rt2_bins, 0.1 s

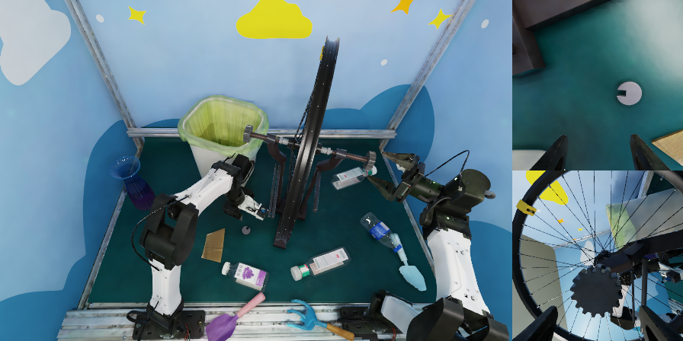R 303 -268 365, 59 81 0, -23 18 -96, 75. L 335 90 70, 0 -25 -97, -84 52 -14, 56. Camera -101 86 870, 61 -4 -79, -3 -100 3

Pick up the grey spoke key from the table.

0 128 128 128 128 128 128 39 128 127 128 129 129 125 101
